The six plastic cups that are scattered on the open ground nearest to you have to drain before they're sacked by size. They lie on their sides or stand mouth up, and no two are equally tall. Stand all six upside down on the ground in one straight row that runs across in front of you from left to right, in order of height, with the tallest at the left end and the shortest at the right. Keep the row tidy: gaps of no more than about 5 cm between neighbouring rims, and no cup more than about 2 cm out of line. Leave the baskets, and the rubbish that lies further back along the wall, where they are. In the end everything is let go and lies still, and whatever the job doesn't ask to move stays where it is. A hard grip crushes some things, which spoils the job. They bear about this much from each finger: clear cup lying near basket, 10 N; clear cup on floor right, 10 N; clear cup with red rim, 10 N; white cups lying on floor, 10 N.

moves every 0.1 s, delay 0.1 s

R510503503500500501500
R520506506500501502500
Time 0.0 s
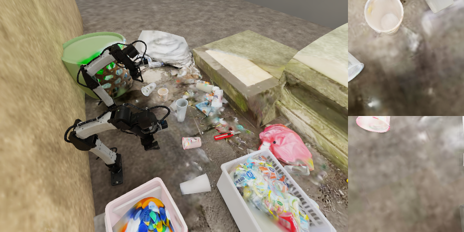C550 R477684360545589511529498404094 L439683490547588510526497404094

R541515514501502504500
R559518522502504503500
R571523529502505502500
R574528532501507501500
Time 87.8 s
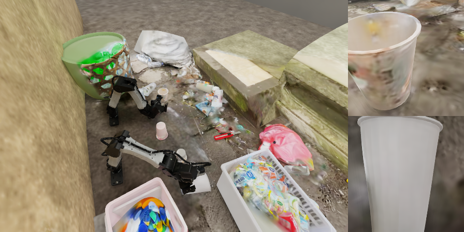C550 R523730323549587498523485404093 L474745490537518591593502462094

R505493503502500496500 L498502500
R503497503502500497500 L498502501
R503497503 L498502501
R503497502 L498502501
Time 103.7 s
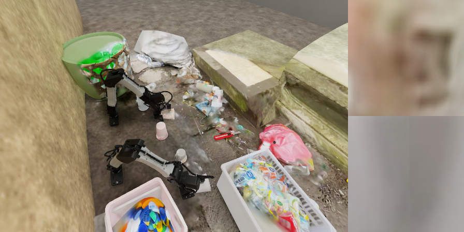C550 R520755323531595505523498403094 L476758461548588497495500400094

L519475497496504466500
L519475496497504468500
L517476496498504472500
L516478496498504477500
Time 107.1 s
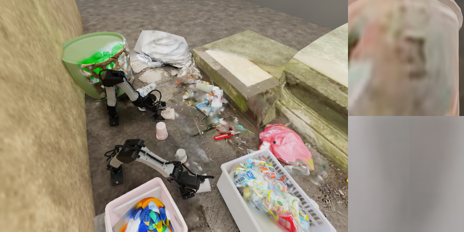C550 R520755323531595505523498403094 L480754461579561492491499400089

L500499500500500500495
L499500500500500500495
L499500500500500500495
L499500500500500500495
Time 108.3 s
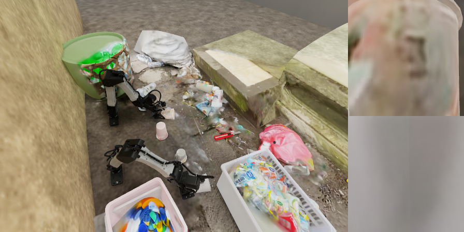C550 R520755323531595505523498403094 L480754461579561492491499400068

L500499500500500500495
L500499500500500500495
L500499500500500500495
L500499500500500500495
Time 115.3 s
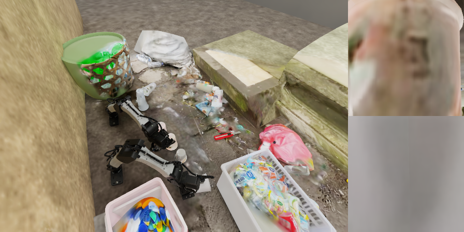C550 R521755323531595505523498403094 L496738396557571541440502580065

L501504503502499502500
L501505503
L501506503
L500506504
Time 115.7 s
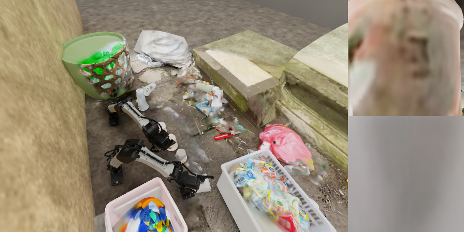C550 R521755323531595505523498403094 L496740396557571541440501580065

L500508503502500503500
L500511503502500503500
L501514503502499503500
L500515502501499504500
L500518501501499504500
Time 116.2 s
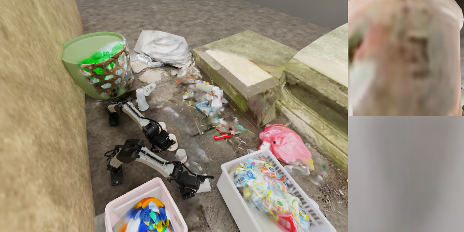C550 R521755323531595505523498403094 L497740397558570543441500580065

L500500500500500500500
L500500500
hold
hold
R500500500500500500495 L499501500500500501530
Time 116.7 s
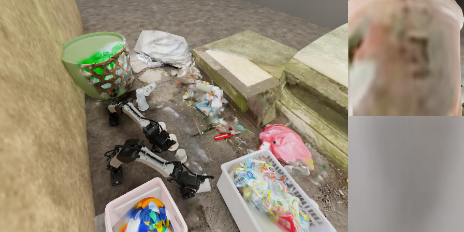C550 R521755323531595505523498403094 L498740397558569544440499580065

R500500500500500500495 L499501500500500501530
R500500500500500500495 L499501500500500500517
R500500500500500500495
R500500500500500500495
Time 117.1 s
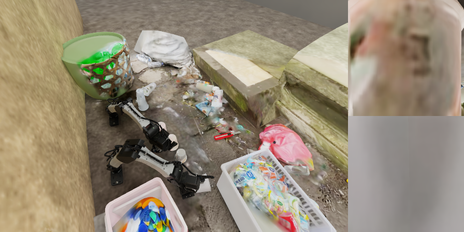C550 R521755323531595505523498403088 L498740397558569544440499580094

R500500500500500500495
R500500500500500500495
R500500500500500500495
R500500500500500500495
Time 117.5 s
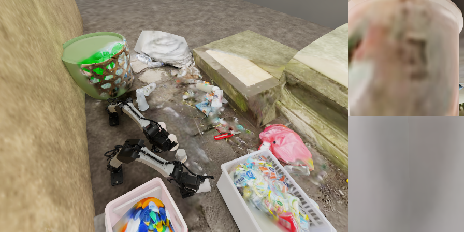C550 R521755323531595505523498403080 L497741397558569544440499580094

R500500500500500500495
R500500500500500500495
R500500500500500500495
R500499500500500500495
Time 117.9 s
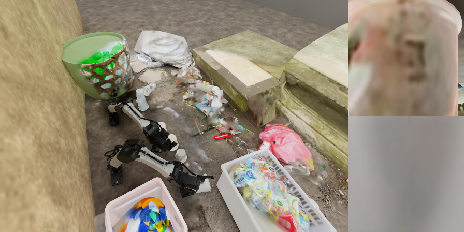C550 R521755323531595505523498403074 L497741397558569544440498580094

R500500500500500500495
R500500500500500500495
R500500500500500500495
R500500500500500500495
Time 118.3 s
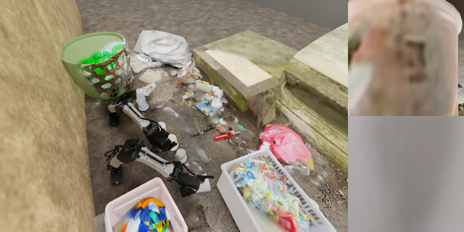C550 R521755323531595505523498403069 L497741397558569544441498580094

R500500500500500500509
L501494500499500499500
L501489500498500499500
R498492500 L501478500496500497500
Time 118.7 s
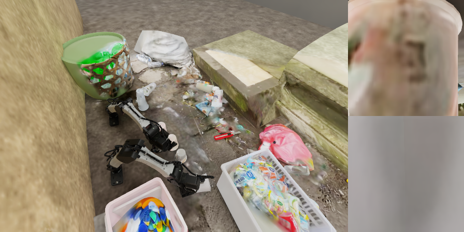C550 R521755323531595505523498403069 L497741397558569544441498580094

R496485499 L502467500495500495500
R491467499 L504450503491498492500
R487449499502501500500 L506434506488497489500
R484424503504501499500 L512427520484490488500
R482408508507502499500 L518427535480484489500
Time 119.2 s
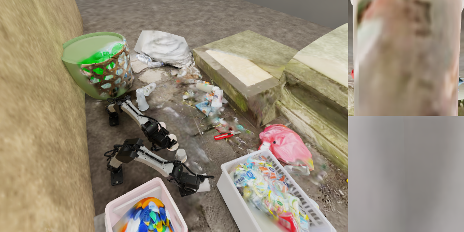C550 R519751322530595505522499402069 L498733397561568541440505580094

R479406526512502499500 L523440554478477491500
R474415543517503502500 L522452570477472494500
R470432563523504506500 L515463577477469497500
R472443577526505509500 L509469574476468497500
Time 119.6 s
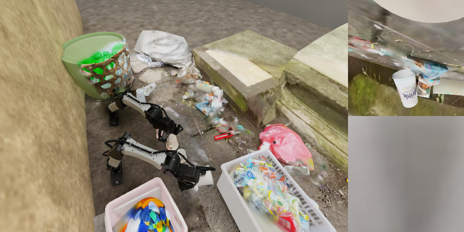C550 R519723325536593511519504402069 L506718412559569543426524563094

R474453590528505511500 L503480571476468497500
R475457594529506511500 L498496570477468500500
R473460592529507513500 L493507569477468502500
R472460590528508514500 L493505569477466500500
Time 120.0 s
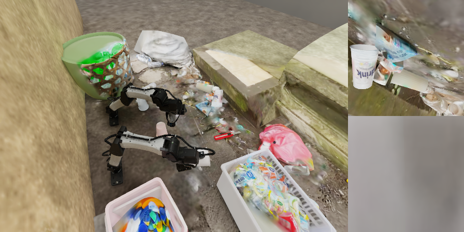C550 R516713346531591529516525404069 L510709434551573546414538534094

R471461589527508515500 L490508567477466499500
R468463588527507517500 L488511566477465498500
R464464586526506520500 L482515564478465498500
R462464583525506521500 L481512562478464497500
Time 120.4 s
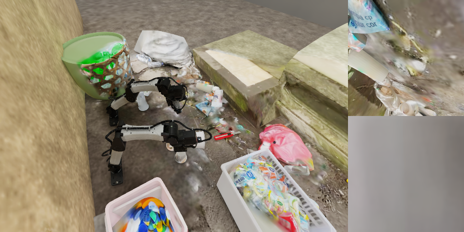C550 R510705377519584551505551414069 L508709461536581546411545491094

R458465581523505524500 L479508560478463495500
R454468579522504526500 L479499558478462491500
R450468576520503528500 L477505557479462491500
R447469573518503530500 L475508556479461492500
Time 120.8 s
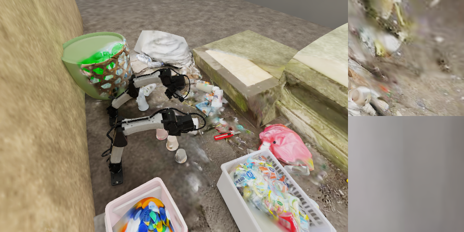C550 R501700402504575566490566425069 L503712483524587544424545452094

R444470569515501532500 L472507553480461491500
R441472566514500534500 L472501552481460489500
R439474562511499535500 L469503549481460489500
R438477559509498537500 L468500547482460488500
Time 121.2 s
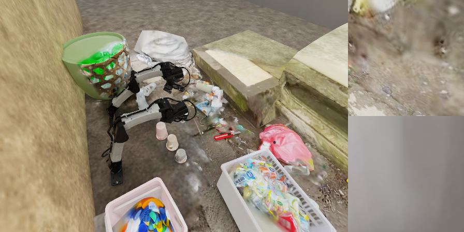C550 R485694424483565574471569434069 L494717504512592538452539422094

R437482556506497538500 L464502544482459489500
R438486555504495539500 L464499542483459488500
R439495553501494541500 L462498539484458487500
R440503552498493542500 L460498537485458487500
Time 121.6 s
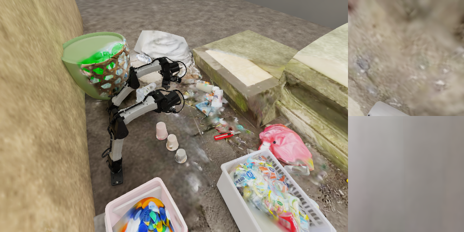C550 R466689441460552576453560435069 L482723521502596529489529405094

R445517550494492542500 L459498534486458487500
R448527549492491541500 L462499533487457486500
R461542543492491537500 L461501530488457487500
R472553538492492532500 L461503528488457487500
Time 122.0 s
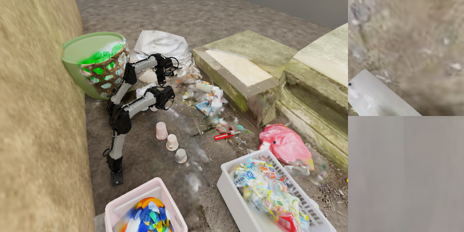C550 R450696457437538568442536427069 L466728533495599516530517406094

R484555528493495526500 L460504523489457488500
R490553521494497521500 L459504520490457488500
R492543512495498516500 L465501514491461489500
R492535509496498513500 L471498511493465489500
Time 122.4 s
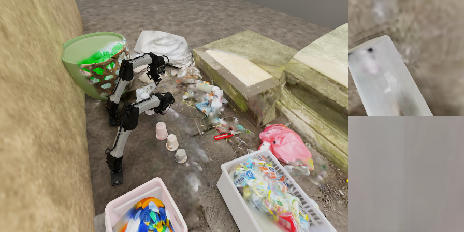C550 R446714466427529562439516422069 L450736541493600503566507425094

R491526505497498511500 L483494507495473489500
R491521503496498510500 L490492503497479490500
R490513501497498509500 L499488501499487491500
R490507500498498508500 L503485500500491492500
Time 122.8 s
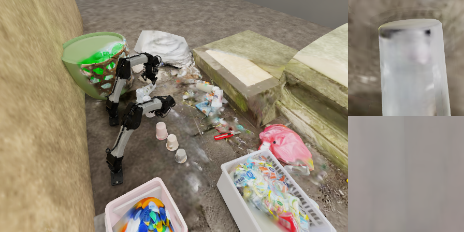C550 R447723468426527562439511422069 L441739543496600497583502444094

R490502500499498507500 L505484500500494492500
R489500500499498507500 L504484499500495493500
R489500500499498507500 L504484499500496493500
R489500500499498507500 L504484500500496493500
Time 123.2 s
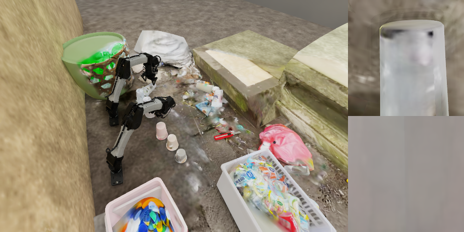C550 R447724468426527561439510422069 L441739543497600497584501446094

R490500500499498507500 L504484500500496493500
R490500500499498507500 L503484500500496493500
R490500500499499507500 L503484500500496493500
R490501500499499507500 L503484500500496493500
R490501500499498507500 L503484500500496493500
R489499500499498506500 L503484500500496494500
R489499499499498506500 L502485500501497495500
R489499499499498506500 L502489500501498496500
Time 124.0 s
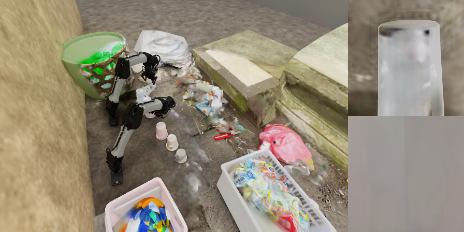C550 R447724468426526562439510422069 L442738543500600496585498448094

R489499499499498506500 L502493500500499497500
R489499499499498506500 L502495500
R489499499499498506500 L501496500
R489499499499498506500 L501496500
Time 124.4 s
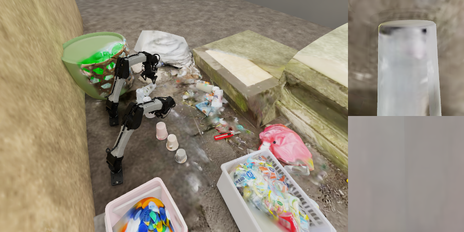C550 R447724468426526562439510422069 L442736543501600497585497448094

R489499499499498506500 L501496500
R490500499498498506500 L501496500
R493501498498499505500 L501496500
R496502498497500504500 L500496500
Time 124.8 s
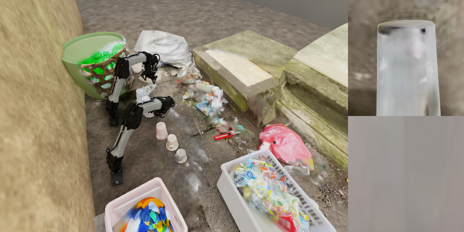C550 R445723469424524561440510421069 L442736543502600497585497448094

R498503498498500504500 L500496501
R499504497498500503500 L500496501
R499504497497500503500 L500497500
R499504497497500503500 L501497500
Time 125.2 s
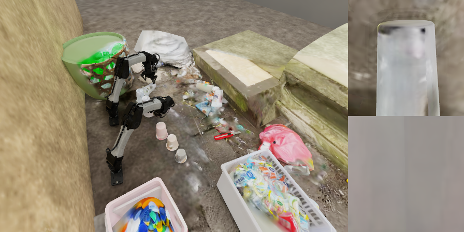C550 R444723469424523561440509421069 L442736543502600496586496449094

R499504497497500503500 L501497500
R499504498498500502500 L500497500
R499504498498500502500 L500498500
R499503498 L500497500
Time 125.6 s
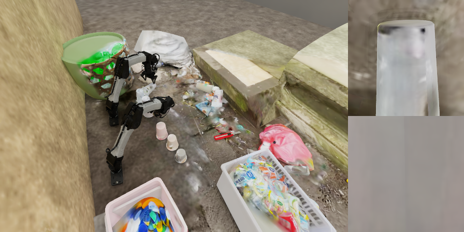C550 R444723468424523560440508421069 L442736543502600496586496449094

R500506499497500503500 L500497500
R500509499497500503500 L501498500
R501511499497500503500 L501498500
R501510500497500503500 L500498500
R501509500497500503500 L500498500
R502508500497501503500 L500498500
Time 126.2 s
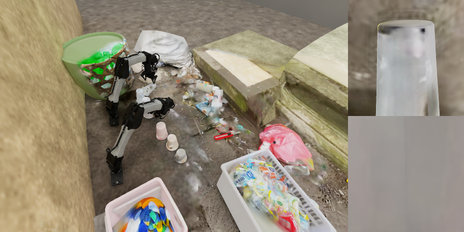C550 R444726468423523560440506421069 L442736543503600496586496449094

R502507501498501503500 L501498500
R502508501498500503500 L500498500
R502510502498500503500 L500498500
R503512502497500502500 L500498500
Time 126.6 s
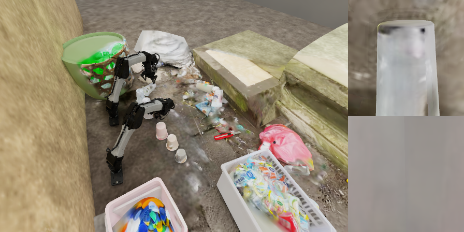C550 R444728469423523560439503421069 L442736543503600496586496449094

R503509501
R503508501497501501500
R503511501497501501500
R503514501496500502500
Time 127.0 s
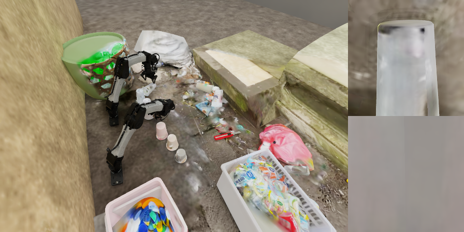C550 R445730469423522560439502420069 L442736543503600497586496449094

R503516501496500502500
R503518501496500501500
R502522499494500501500
R502524499493501500500
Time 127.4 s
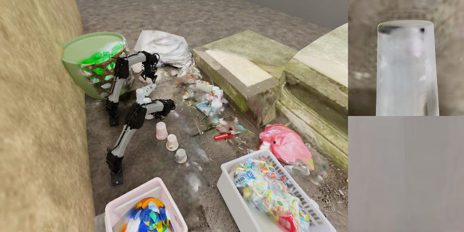C550 R445730470422519560439502420069 L442736543503600497586496449094

R500500500500500500500
R500500500
hold
hold
R500501500500500500525
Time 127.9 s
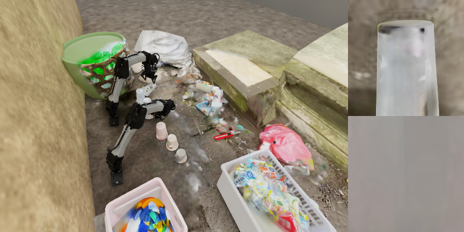C550 R445730470422517560439502420069 L442736543503600497586496449094

R500501500500500500525
R500501500500500500514
hold
hold
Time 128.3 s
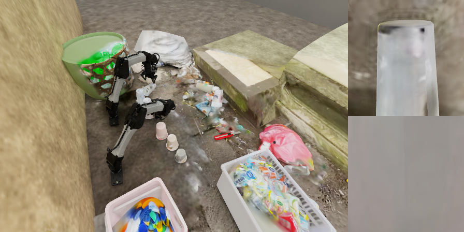C550 R445730470422517560439502420093 L442736543503600497586496449094

hold
R500497500501500499500 L500506500499499501500
R500493500 L500513499498499502500
R500482500504500497500 L499522498496499504500
R501472500506500495500 L498532497494500505500
R504456496509501491500 L497540496492500506500
R507441492512502488500 L497548495491500508500
